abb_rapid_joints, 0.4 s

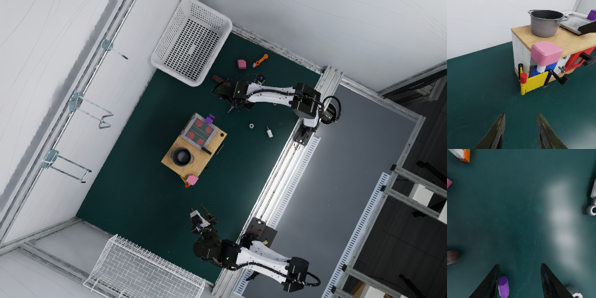R joints 12 111 80 -67 13 116, 323 -277 56, -7 -25 -96, -97 24 0, 50. L joints 13 52 32 -15 40 22, 291 263 184, 77 -48 -43, -54 -84 -1, 40. Camera 286 43 1378, 2 -4 -100, -89 -46 0
T_ROB_R: MoveAbsJ [12.0,110.6,79.6,-66.7,13.4,116.0], vmax, fine, tool0;
T_ROB_R: g_MoveTo 49.5;
T_ROB_L: MoveAbsJ [13.3,52.0,32.2,-15.0,40.2,21.8], vmax, fine, tool0;
T_ROB_L: g_MoveTo 39.7;

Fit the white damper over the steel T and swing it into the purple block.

T_ROB_R: MoveAbsJ [4.1,92.9,58.0,-64.7,23.8,113.8], vmax, fine, tool0;
T_ROB_R: g_MoveTo 50.0;
T_ROB_L: g_MoveTo 40.4;
